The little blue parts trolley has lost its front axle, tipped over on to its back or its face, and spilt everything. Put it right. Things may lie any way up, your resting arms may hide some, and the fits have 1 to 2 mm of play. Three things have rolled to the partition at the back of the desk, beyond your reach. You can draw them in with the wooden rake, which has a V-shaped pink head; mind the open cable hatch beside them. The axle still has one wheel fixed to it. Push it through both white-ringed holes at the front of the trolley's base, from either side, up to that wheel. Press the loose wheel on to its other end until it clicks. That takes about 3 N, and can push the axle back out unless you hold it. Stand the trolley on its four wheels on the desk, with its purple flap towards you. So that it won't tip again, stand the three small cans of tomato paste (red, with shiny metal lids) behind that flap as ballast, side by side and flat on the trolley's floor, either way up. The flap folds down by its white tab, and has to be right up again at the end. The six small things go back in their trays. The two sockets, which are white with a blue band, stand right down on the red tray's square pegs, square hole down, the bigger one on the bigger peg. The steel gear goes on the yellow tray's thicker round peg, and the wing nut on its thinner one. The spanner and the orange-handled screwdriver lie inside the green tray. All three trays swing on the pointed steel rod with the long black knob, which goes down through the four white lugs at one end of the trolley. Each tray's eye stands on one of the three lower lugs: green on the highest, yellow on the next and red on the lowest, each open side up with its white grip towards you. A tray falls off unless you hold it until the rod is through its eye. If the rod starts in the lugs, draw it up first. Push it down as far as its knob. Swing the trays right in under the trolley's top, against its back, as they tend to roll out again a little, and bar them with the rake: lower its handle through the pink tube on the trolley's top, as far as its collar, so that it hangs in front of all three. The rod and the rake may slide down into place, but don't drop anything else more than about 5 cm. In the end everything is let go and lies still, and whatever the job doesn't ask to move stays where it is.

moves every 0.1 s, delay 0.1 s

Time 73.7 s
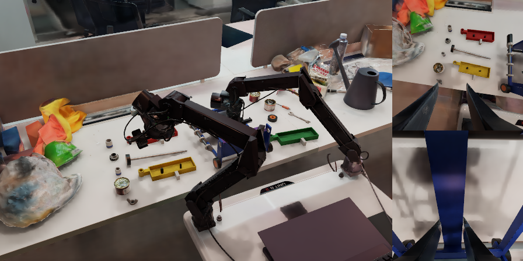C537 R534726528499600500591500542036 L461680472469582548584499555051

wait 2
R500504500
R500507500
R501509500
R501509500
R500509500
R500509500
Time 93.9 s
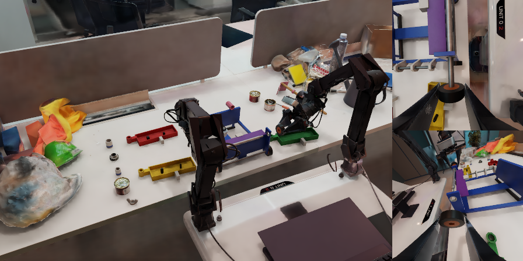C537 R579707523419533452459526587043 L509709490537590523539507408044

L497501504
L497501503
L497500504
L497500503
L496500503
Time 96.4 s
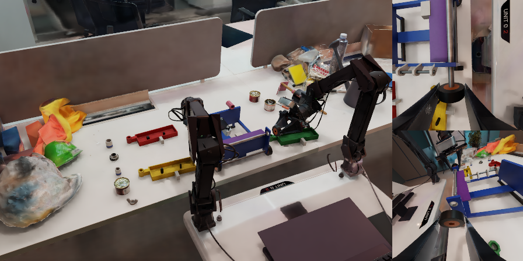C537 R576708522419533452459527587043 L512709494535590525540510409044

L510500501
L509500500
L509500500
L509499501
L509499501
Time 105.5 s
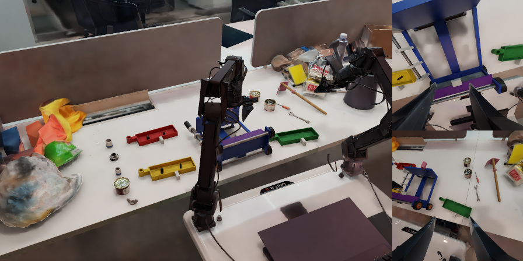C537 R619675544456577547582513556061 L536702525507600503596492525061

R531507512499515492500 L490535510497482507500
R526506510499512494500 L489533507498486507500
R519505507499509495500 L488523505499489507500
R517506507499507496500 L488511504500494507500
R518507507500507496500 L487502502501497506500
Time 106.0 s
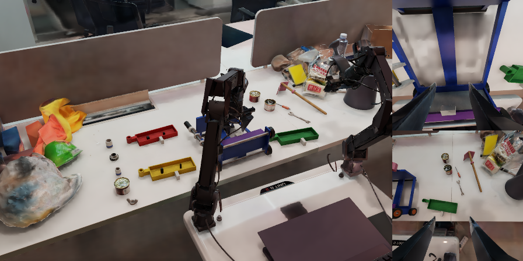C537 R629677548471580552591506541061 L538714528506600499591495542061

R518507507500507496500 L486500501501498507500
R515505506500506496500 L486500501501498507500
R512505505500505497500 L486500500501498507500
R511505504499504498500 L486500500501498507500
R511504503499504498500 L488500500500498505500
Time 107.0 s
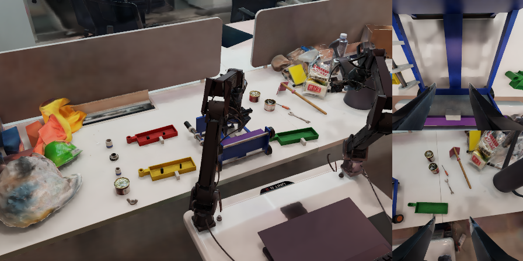C537 R638680552481581555595502530061 L534714528500600500590500544061

R503502500
R503502500
R503502500
R502501500
hold
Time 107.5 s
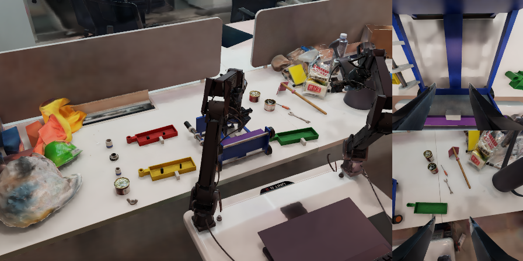C537 R638680552482582555595501530061 L534714528500600500590500544061

hold
hold
L501513501
L501523501
L501522502
L502520503
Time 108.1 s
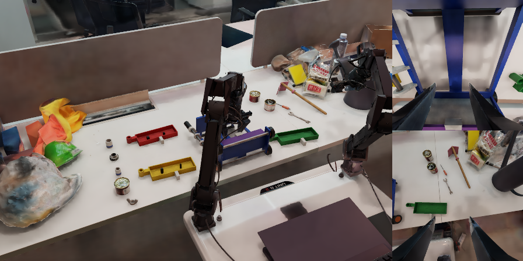C537 R638680552482582555596501529061 L534719527500600500590500544061

L502520503
L501520502500499500500
L501517502
L501513502
L501511502
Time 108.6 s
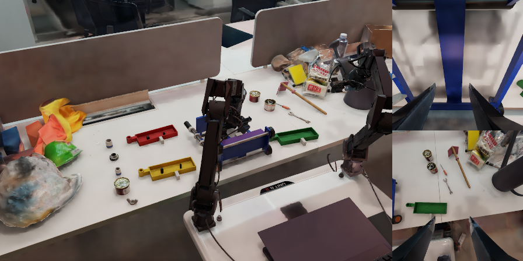C537 R638680552482582555596501529061 L535725528500600500590499544061

L500511501
L500512501
L500513501
L501511501
L501508500500500500460
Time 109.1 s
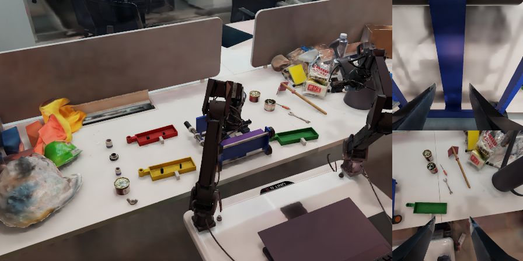C537 R638680552482582555596501529061 L535729528500600500590499544061

L500505501500500500460
L500504501500500500472
L500503500500500500485
L500503500500500500485
L500503501500500500484
L500503501
L500503500
L500503501
L500502501
L500502501
L501502501
L501502501
L500502501
L500502501
L500502501
L500502501
L500502501
L501502501
L500492500
L500482500
L499469506507500503490
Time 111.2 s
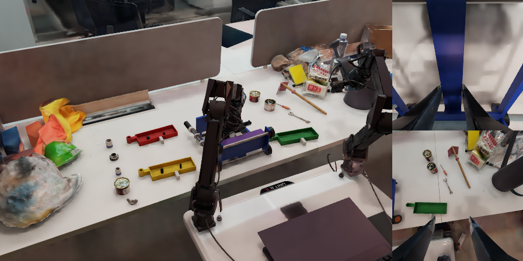C537 R638680552482582555596501529061 L535729528501600500590499544036

L499455513514500507490
L499452523521500509490
L499454529523500509490
L497461532524499509490
L496463534524499510490
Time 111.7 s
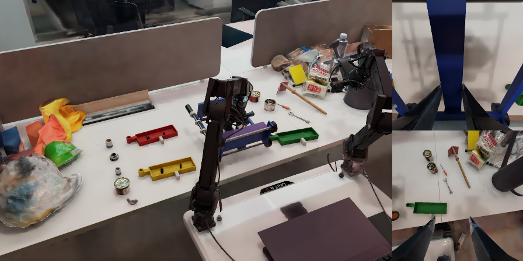C537 R638680552482582555596501529061 L535718536489597523590500543036

L496462537525499510490
L496463538526499510490
L496463539526499511490
L496462539527499511490
L496462540527499511490
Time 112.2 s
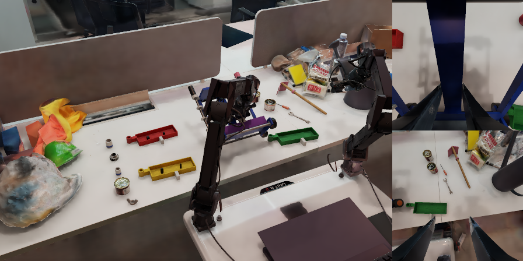C537 R638680552482582555596501529061 L534711550476583551590500543036

L495463540527499511490
L494463540528498512490
L495464540528498512490
L496464539529498511490
L496462539529497510490
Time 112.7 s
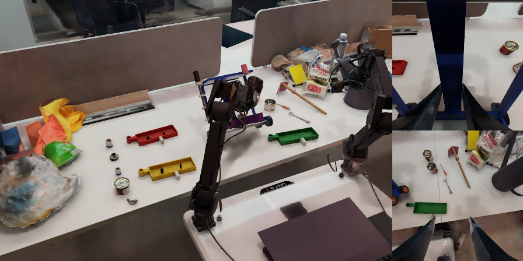C537 R638680552482582555596501529061 L534707565467559574592501540036

L496462538530497510490
L496462536530497510490
L495464524522496506490
L495465521521496505490
L496466521522497505490
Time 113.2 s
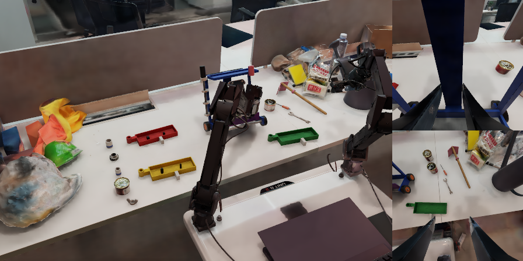C537 R638680552482582555596501529061 L533705577461533586592504540036

L497468521522497504490
L497472515519498503490
L497473511517498502490
L498475509516498501490
L498477508514498501490
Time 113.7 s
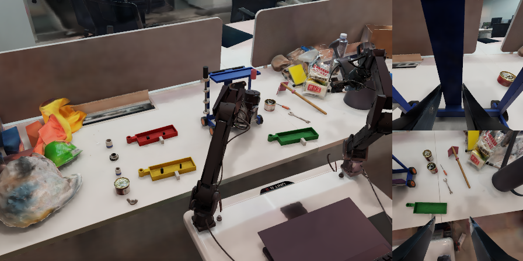C537 R638680552482582555596501529061 L533706583460514590591502541036

L499479507513499502490
L499480508512499502490
L500481507510500502490
L501480505508500501490
L501481504506500500490
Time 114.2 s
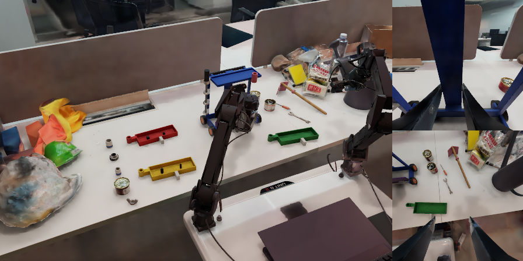C537 R638680552482582555596501529061 L532705585458503591591501542036

L501482504505500500490
L501482503504501500490
L501482503504501500490
L501483503504501500490
L502483503504501500490
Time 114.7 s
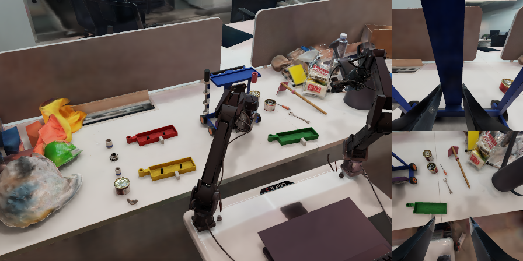C537 R638680552482582555596501529061 L532705585458503591591501542036

L501485502504500499490
L501486501504500498490
L500489501504500498490
L501490500503500498490
L501491500
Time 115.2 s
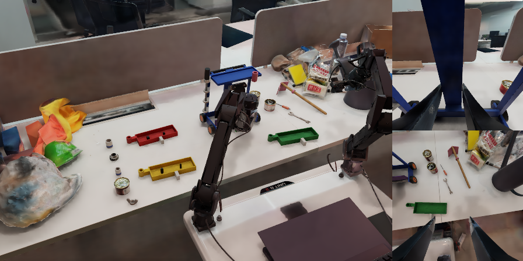C537 R638680552482582555596501529061 L532704586458501591591501542036

L501494500
L501497500
hold
hold
hold
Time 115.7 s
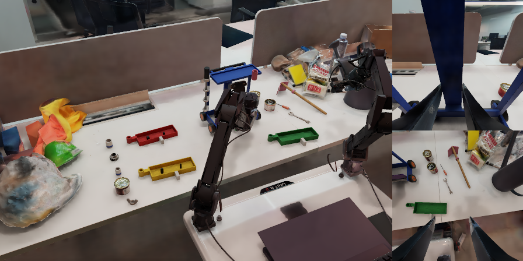C537 R638680552482582555596501529061 L532702586458500591591499542036

hold
hold
hold
hold
hold
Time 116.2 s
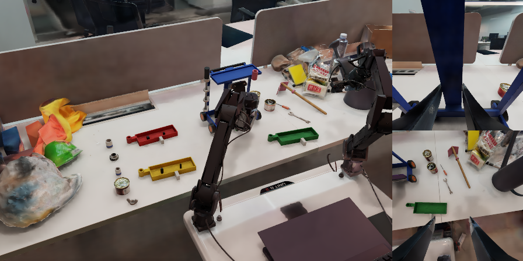C537 R638680552482582555596501529061 L532702586458500591591499542036

hold
L500504500498500500490
L500507500
L499509500497500500490
L499510500496500500490
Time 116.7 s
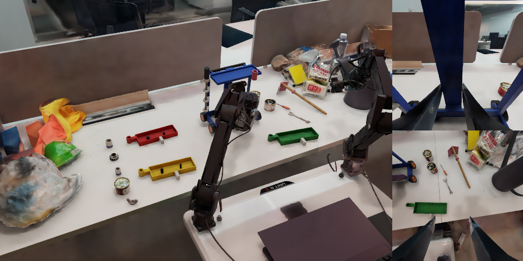C537 R638680552482582555596501529061 L532702586458501591591499542036

L499512500495500500490
L499512500496500500490
L499508500498500500516
L499505500499500500516
L499506499498500501513
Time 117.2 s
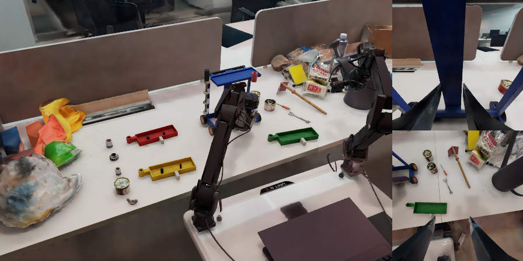C537 R638680552482582555596501529061 L532701586458502591591497542049

L499519498494500502500
L499519498494500502500
L499519498494500502500
L499518499495500502500
L499515499496500502500
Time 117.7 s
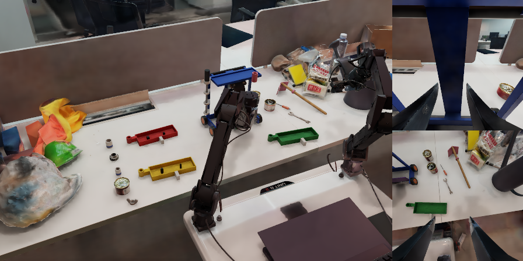C537 R638680552482582555596501529061 L532702586458503591591498542051

L500513499496500501500
L500511499497500501500
L499507500
L500503500
hold
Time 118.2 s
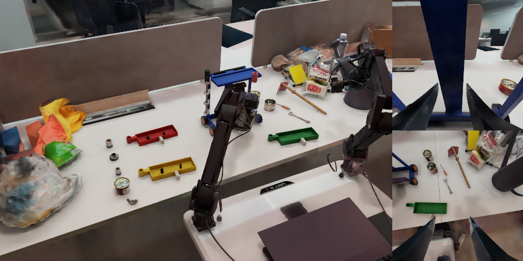C537 R638680552482582555596501529061 L532705586458505591591500542051

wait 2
L506500486
L513500473
L515495471
L516487471503500498500
L514488468
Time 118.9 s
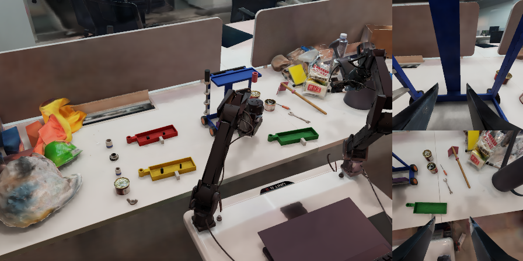C537 R638680552482582555596501529061 L538707576459507591591502541051

L511491471
L514496478498501497494
L513499483494501496494
L509507490487501493484
L506515494483501492487
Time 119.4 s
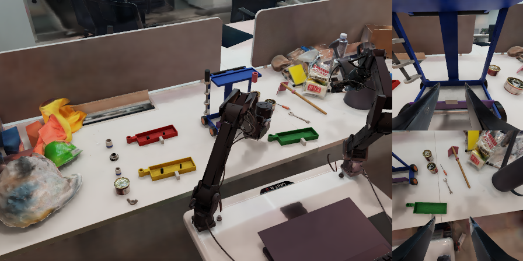C537 R638680552482582555596501529061 L544707565461515591592501540041

L501518495480500491480
L499517492481499491486
L498510493487498493492
L498504494487498492487
L499499495485498491487
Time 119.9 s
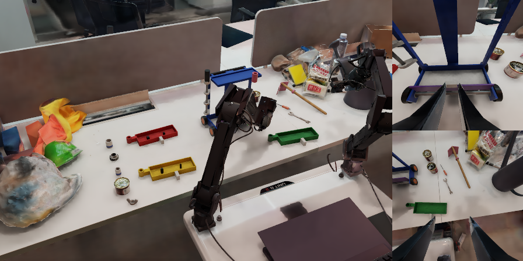C537 R638680552482582555596501529061 L544714563463543583591501541017

L499494498482498489483
L497494499481498489489
L496498500483499492500
L494503501485500495500
L494507501486501497500
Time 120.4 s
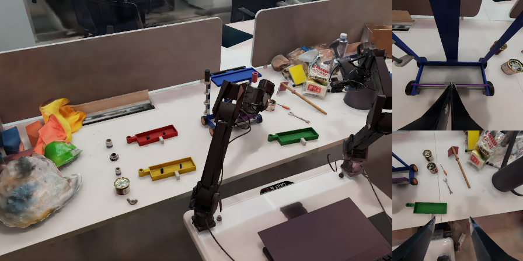C537 R638680552482582555596501529061 L543711564470566569590497543000

L495504502488501497500
L497501500493500498500
L498501498497500499500
L500501498
hold
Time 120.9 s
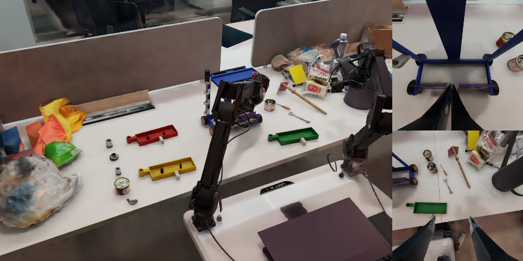C537 R638680552482582555596501529061 L542712565473574562591498542000

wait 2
L497502504
L495504509
L497510507
L499514503
L502511495
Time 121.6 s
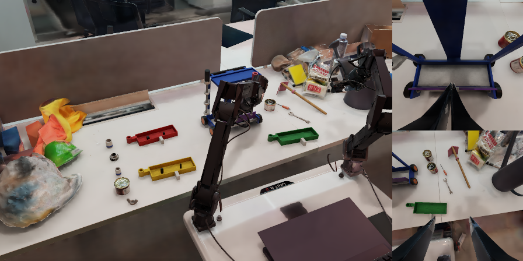C537 R638680552482582555596501529061 L541715567472574562590498543000

L506508489
L510509482497501500500
L510511480496501500500
L508511481
L507509484
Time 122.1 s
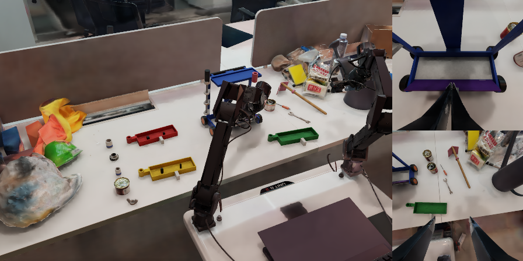C537 R638680552482582555596501529061 L544719560472574561591500542000

L506508488
L505510491
L502505496
hold
L502489496
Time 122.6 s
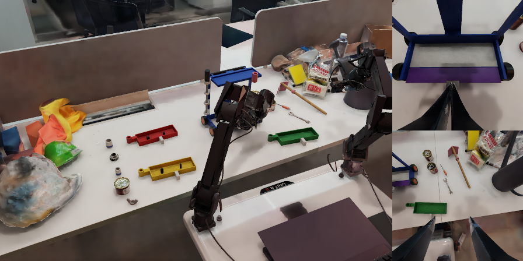C537 R638680552482582555596501529061 L546724556472575560591500542000

L503482491
L505477488
L504478487
L501486491
L499492497
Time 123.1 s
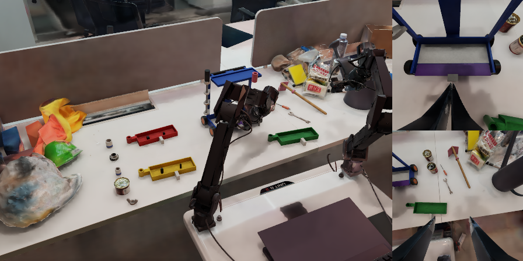C537 R638680552482582555596501529061 L549717552473575561591499542000

L498496500
L497496500
L497496501
L498496501
L498497501
L499498500
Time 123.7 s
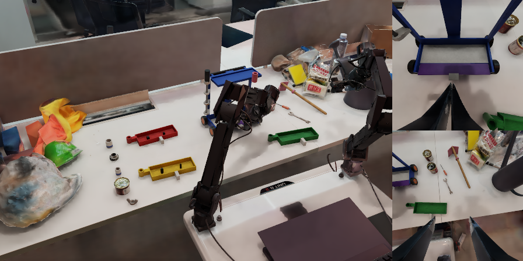C537 R638680552482582555596501529061 L548716552472574561591499542000

hold
hold
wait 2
R489503510503499501500
R478506520506498502500
R474505525508498504500
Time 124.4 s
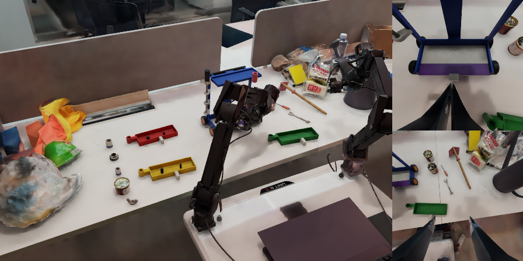C537 R634682555480580556595501532061 L548715552472574561591499542000

R476507526509500504507
R475511526508500503507
R475513527508500503500
R475512528508500503500
R475512527508500503500
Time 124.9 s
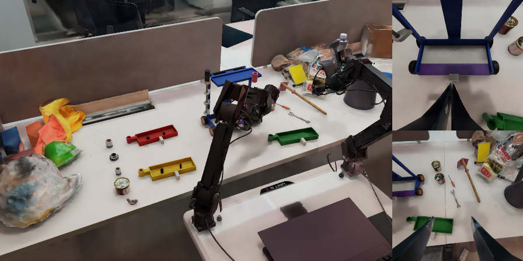C537 R622689566475573563593502536068 L548715552472574561591499542000

R475512527508500503500
R475513527508500503507
R475512527508500503507
R475512527508500503500
R475512527508500503500
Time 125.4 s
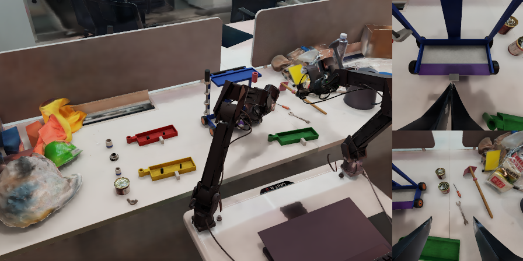C537 R610698577471567569592501538074 L548715552472574561591499542000

R476513527508500503500
R476513527508500503500
R475513526508500503505
R475513526508500503505
R478512524508500503500
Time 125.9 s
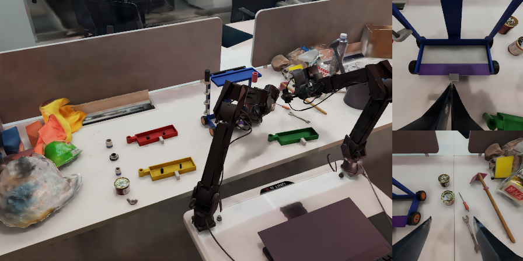C537 R598708588467560573591501541078 L548715552472574561591499542000

R485505518506500503500
R488503515506500503500
R489504514506500502500
R489504513505500502500
R491502511505500502500
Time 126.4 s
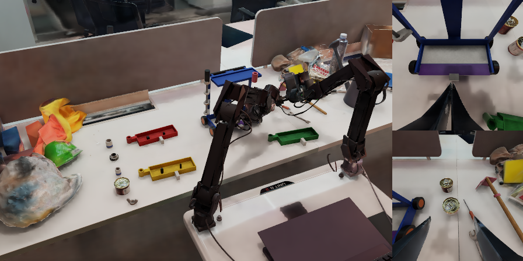C537 R592714594465555576591501542078 L548715552472574561591499542000

R493500510504500502500
R494499509504500501500
R494498508504500501500
R494499507504500501500
R495499508503501501500
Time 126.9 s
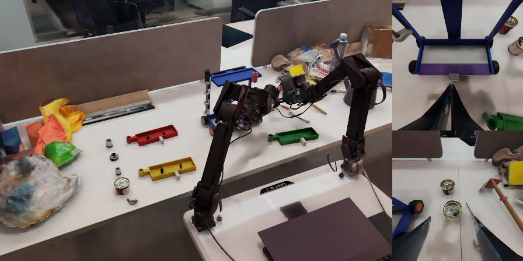C537 R589716597463552577590501543078 L548715552472574561591499542000

R495498508503501501500
R497497506503501501500
R498496503
R500495503
R500496502
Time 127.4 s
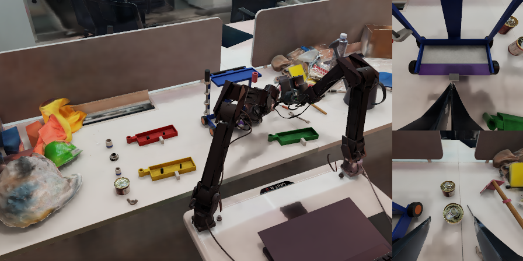C537 R588717599463551578590500543078 L548715552472574561591499542000

R500496502
R500496502
R500497501
R500497501
R500498501
hold
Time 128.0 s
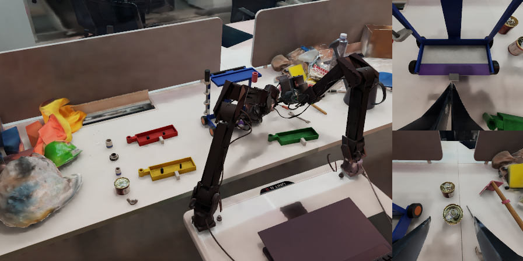C537 R588716599464550579591500542078 L548715552472574561591499542000

hold
R497510506
R494519511
R495520509
R496515508
R496511509
R496513508
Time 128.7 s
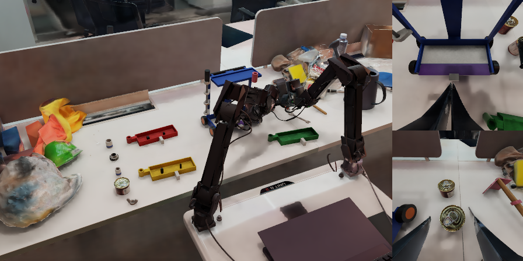C537 R586723603463549579591500542078 L548715552472574561591499542000

R498512506
R498509504
R498508504
R499508504
R499509504
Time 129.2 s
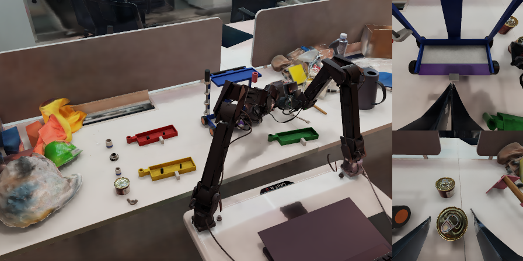C537 R585727605463549579591500542078 L548715552472574561591499542000

R499509503
R499507502
R499504501500499500460
R500502500500499500460
R500502500499499500471
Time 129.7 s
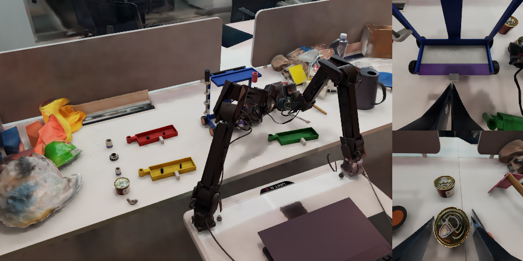C537 R584729606463549579591500542053 L548715552472574561591499542000

R499503499499499500485
R499503499499499500485
R500503499499499500485
R500502499
R499502499
